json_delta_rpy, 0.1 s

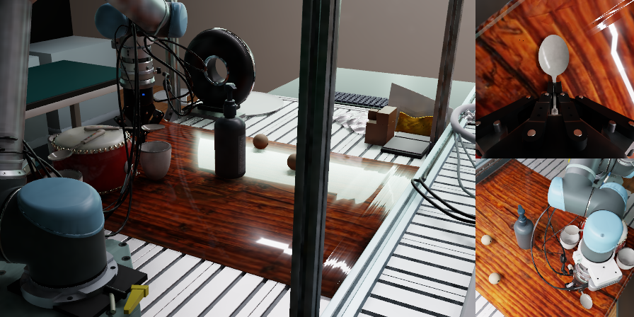R 546 296 14, 2 4 -100, 85 -52 0, 5. Camera -516 -587 507, 81 45 -37, 49 -87 0

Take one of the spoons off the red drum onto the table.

{"arm": {"rotation": {"roll": 0.0, "pitch": 0.0, "yaw": -0.2}, "grip": 0.24}}
